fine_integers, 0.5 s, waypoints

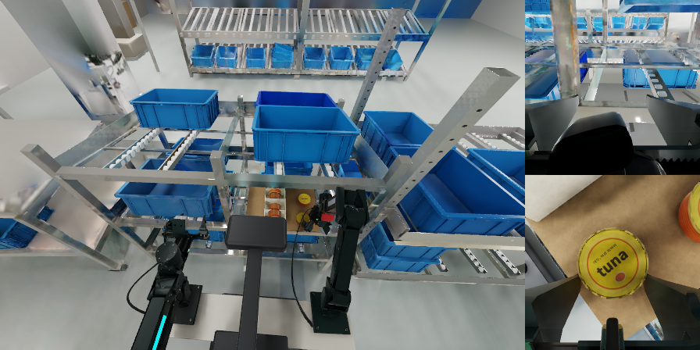R 401 -239 -13, 23 33 -92, 81 -59 -1, 69. L 245 255 259, 100 -3 -9, 3 100 -1, 84. Camera -113 -30 951, 65 3 -76, 5 -100 0
40093,-23902,-1306,-25801,-13149,-5319,6876,24480,25502,25901,205,16604,-318,8380

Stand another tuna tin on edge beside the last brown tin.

42170,-23565,1269,-26013,-17547,-6088,4638,24480,25504,25908,203,16601,-321,8380
